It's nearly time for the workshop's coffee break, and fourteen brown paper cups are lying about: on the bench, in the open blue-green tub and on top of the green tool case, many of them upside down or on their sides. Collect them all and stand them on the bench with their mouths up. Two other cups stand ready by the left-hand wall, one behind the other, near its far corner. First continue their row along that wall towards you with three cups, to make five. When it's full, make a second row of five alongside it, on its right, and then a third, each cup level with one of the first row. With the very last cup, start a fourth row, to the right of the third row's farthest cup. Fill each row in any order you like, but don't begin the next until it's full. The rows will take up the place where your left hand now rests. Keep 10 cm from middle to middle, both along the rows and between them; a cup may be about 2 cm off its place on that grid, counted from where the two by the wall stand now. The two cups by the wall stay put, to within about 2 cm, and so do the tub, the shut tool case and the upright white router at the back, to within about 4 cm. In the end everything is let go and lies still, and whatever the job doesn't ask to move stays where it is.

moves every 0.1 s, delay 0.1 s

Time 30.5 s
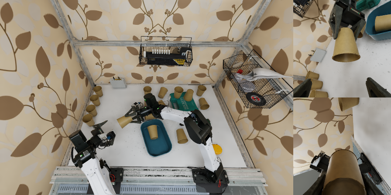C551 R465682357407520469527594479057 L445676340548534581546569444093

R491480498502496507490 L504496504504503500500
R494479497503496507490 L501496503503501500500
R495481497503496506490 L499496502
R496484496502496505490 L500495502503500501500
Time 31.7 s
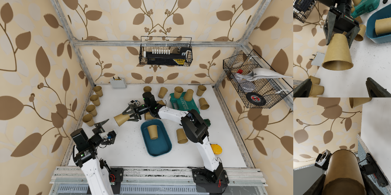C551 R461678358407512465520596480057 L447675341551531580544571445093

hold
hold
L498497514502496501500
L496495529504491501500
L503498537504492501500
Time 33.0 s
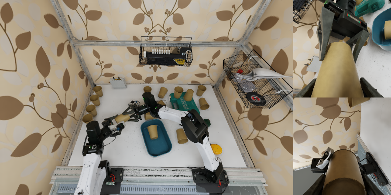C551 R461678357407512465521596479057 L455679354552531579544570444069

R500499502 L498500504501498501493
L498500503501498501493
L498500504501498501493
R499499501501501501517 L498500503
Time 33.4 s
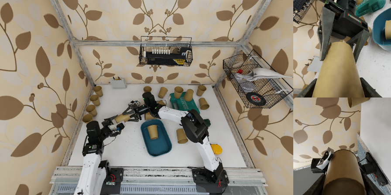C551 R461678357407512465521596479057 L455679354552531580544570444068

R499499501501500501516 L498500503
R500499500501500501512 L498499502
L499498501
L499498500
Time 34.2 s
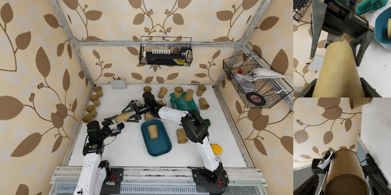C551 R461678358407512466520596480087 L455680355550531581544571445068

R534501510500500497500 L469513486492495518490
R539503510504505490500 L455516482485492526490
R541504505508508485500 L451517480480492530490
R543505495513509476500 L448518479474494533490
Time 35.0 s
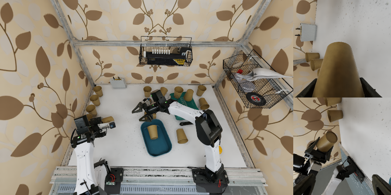C551 R479683362411541481543589489093 L429684351514568572522569431068

R559516481520501446500 L436514471459496535490
R559513482520499446500 L437512472458495533490
R561510484520499446500 L439508474459495532490
R559511485517498449500 L444506477462495529490
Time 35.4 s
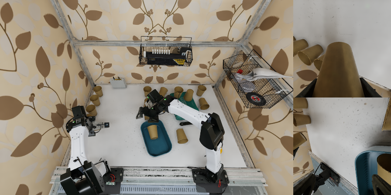C551 R491688357443582498582557505093 L408689348480590538507540409068

R555512487515498452500 L449505479464495526490
R545517490512497459500 L458505483470496521490
R537525492508497464500 L465505487475497518490
R531530494503497473500 L476506489483498512490
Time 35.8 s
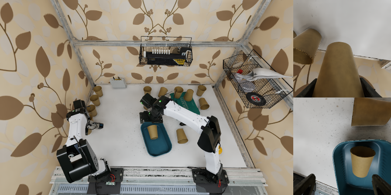C551 R499690353477597512597521514093 L393693345457590508506512401068

R526527497500498482500 L483506492489498508490
R522520498499499488500 L490505493493499504490
R521518498497500490500 L495506493494500502490
R516513498498500492500 L498506492494501500490
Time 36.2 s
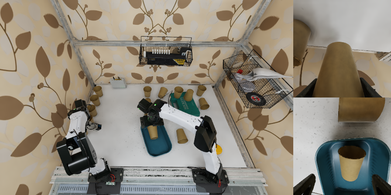C551 R503697352491599513598507517093 L389695345450587501508505400068

R514510498498500493500 L500506491494501500490
R514509497498500493500 L500506490493501499490
R514508497497500494500 L501505489493500499490
R514508497497500494500 L501505489493500499490
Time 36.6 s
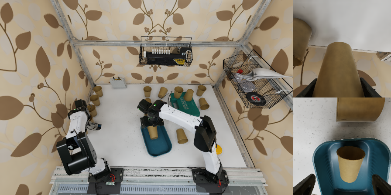C551 R503697353492599514598506517093 L388695345450586501507506400068

R513508497497500494500 L500505490493500499490
R513507497498500494500 L500504491494500499490
R511505497498500495500 L501503492495500499490
R508502497498500496500 L501501494497500500490
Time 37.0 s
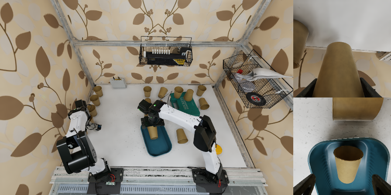C551 R505699352495599512598503517093 L388696344450587499507503400068

R504500498 L501500496
hold
R499498501
R498496502
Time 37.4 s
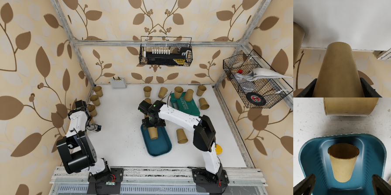C551 R507700351499599510599500517093 L388696343450586497507500400068

R497496502
R497496502
R498498502
R499499501
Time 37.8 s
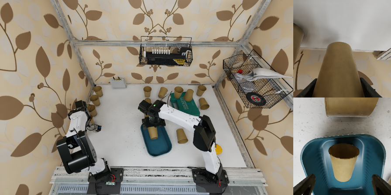C551 R507699352498599511599500517093 L388697343450587496507500400068

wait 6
R495511506502500503500 L499509506503501499490
R490523512504500505500 L499519510505501497490
R491538512504500504500 L499528510504501497490
R494546509503500502500 L499533510503501496490
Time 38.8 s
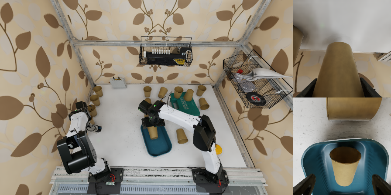C551 R506702353496599513599502517093 L389699343450587498507501400068

R497544505502500501500 L499531507501501496490
R498539504501500500500 L499527505501500496490
R499527503501500500483 L500518505501500497490
R500519502501500500483 L500513504
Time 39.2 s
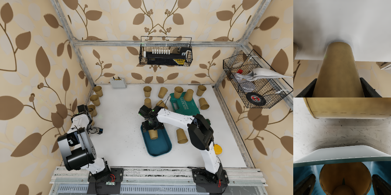C551 R506714354497599512599501517093 L389707343452588497507500400068

R501512500500500500472 L501510504500500498516
R502508499500500500481 L501509503500500497516
R502506499500500500489 L501509502500500497512
R502506499500500499489 L501508502
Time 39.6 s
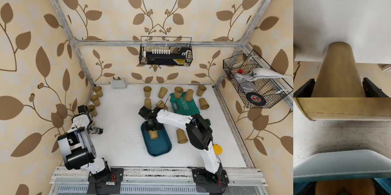C551 R506717354497599513599501517070 L388708344452588498507501400082

R502506499500500499489 L501507502
R502506499 L501507502
R505494496499500498490 L506495498498500498500
R508483493498500497490 L510483495497499498500
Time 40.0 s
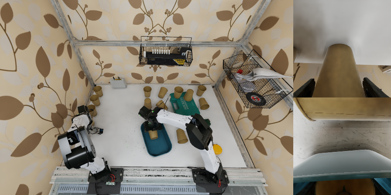C551 R506717354497599513599501517070 L389709344453588498507501400082

R507471492498499498490 L512469495498498499500
R504460491497498499490 L512457498500496500500
R489445488499494507490 L513453500509490499500
R476435483500489515490 L515454499514484497500
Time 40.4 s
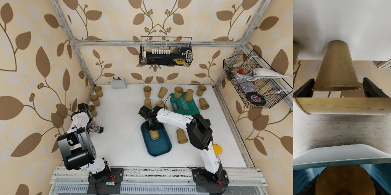C551 R507714353500599510598499517070 L391703343455589496508499400082

R461427485504485523490 L515456496521477495500
R445422489508481529490 L514456496525472494500
R428425496515479534490 L513455497530467492500
R417429501520477538490 L513454499534464491500
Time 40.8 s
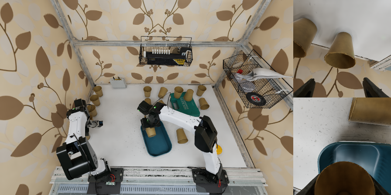C551 R497699352481597514594515529070 L394690343457590504528518406082

R408438502525477539490 L512453499536461489500
R400441503530476541490 L513452500538460488500
R396448501534477541490 L513451501540460486500
R394455499537477541490 L513451501541459484500
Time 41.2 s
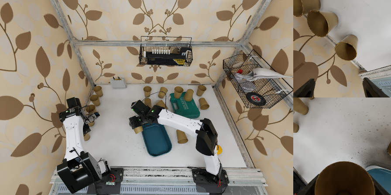C551 R474688353449582527578532553070 L397677342461590520560541432082

R395465498538479539490 L513451501541459482500
R398476496539481537490 L514451501542460481500
R407484493540484534490 L514453501541462479500
R414483491540487533490 L515454501541463478500
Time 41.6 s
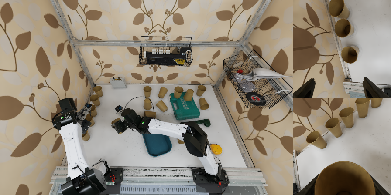C551 R445688352422552534554530578070 L400665341463585538585547478082

R423479489539489532490 L514456501539466477500
R430471488538491532490 L515458502538468477500
R444465485532493529490 L515462501535473478500
R456465482527494525490 L515465502533476480500
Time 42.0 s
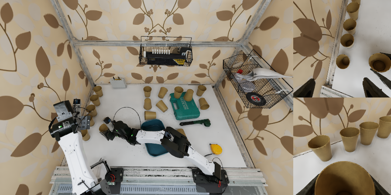C551 R422700350410526536540511591070 L404656340464577553593528521082

R469467481519495520490 L515469502529483484500
R477469482512495517490 L514472503525487488500
R485472485507496513490 L511478504518494493500
R489474488505497510490 L508484505512498496500
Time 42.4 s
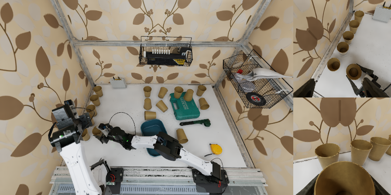C551 R413701346407510535535501594070 L408649338465569563590507542082

R492475490503497509490 L504488506508499499500
R493476490503497508490 L502490506507500500500
R493477490503497508490 L501490506506500501500
R493478490502497508490 L499490505506500501500
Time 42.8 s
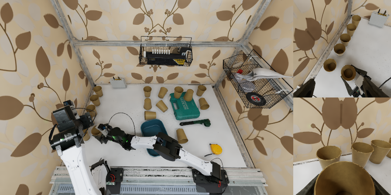C551 R413700346406508534535500594070 L410648338466567566590502544082

R493479490502497507490 L499489505506500501500
R493479491502497507490 L499489505506500502500
R495481491502498506490 L500490504505500502500
R497487494501498505490 L500492502504500501500
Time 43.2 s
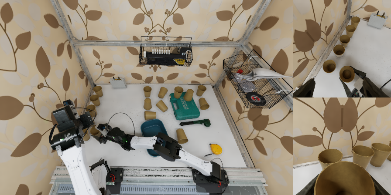C551 R412697345406504534534500594070 L410647338466566568590501543082

R499494497 L499495501
L499497501
L500498500
L500499500
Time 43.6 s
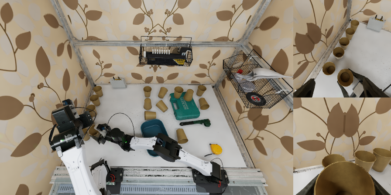C551 R411694343406500533533500594070 L410646339466564569590500543082

hold
R500501502
R500501502
R500501502
R501503502
R501504501
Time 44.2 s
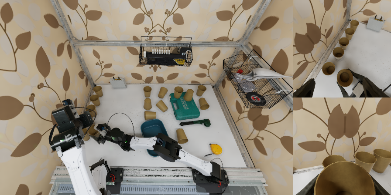C551 R411693343405499532532500595070 L410645339467563570590500543082

R500504500
R500504500
R500504500
R500503500
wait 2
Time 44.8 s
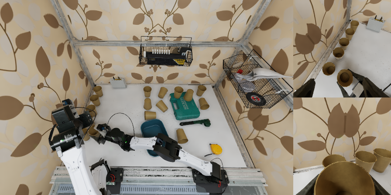C551 R411694343405500532532500595070 L410645339466563570590500543082

hold
R502511500 L506506504497504499500
R503520499500501500490 L511511509494509498500
R503529499 L518514514493515497500
R504535499501501501490 L524516517493519497500
R503530500 L530515521495523497506
R503520501 L534513524497526497506
